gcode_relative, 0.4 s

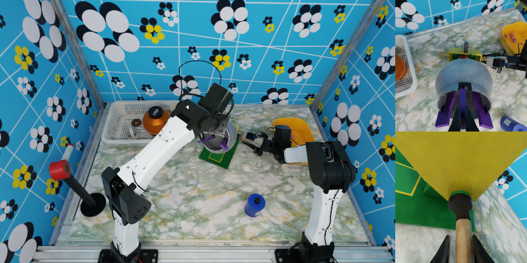R 491 -160 42, 57 71 -41, 80 -37 48, 28. L 372 11 298, 60 -26 -76, -34 -94 5, 8. Camera -126 86 876, 62 -2 -78, -1 -100 2

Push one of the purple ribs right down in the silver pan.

T1 G91 G1 X0.0 Y0.0 Z0.0 A0.0 B0.0 C0.0 S27.6
T2 G91 G1 X0.4 Y-0.5 Z-0.2 A0.0 B0.0 C0.0 S0.0
